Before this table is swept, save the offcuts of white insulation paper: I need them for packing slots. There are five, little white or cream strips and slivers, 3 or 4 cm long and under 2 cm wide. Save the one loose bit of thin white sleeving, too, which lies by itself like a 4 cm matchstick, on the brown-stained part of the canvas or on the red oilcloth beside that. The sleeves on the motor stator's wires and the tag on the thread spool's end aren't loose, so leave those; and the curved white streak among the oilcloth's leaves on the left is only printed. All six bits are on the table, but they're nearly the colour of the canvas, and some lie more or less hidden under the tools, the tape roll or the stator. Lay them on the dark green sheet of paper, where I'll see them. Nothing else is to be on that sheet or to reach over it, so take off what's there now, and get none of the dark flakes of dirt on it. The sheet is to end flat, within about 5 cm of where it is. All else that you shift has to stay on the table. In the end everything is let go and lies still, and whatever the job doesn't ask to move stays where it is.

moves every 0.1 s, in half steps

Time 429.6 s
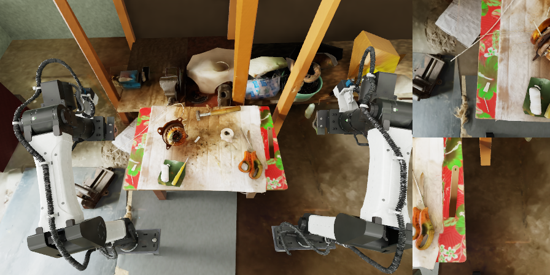C559 R592651351499587550600501500094 L414653348499589546600499504094

L517520496496500499492
L532540493492498500492
L558578487485498501481
L572592481487494501485
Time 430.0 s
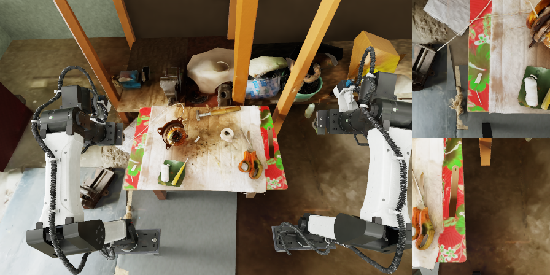C559 R592651351499587550600501500094 L422664346502593536600498500076

L574608480489490502478
L571616487491484502485
L569618493493482503489
L572618500494482501500
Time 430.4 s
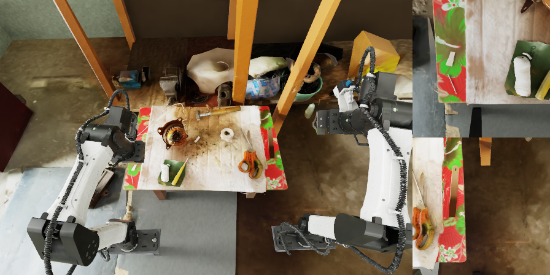C559 R592651351499587550600501500094 L436687340500597523600500499055

L573614502494482501500
L573616504492480500500
L569610505492482500500
L561598504494482501500
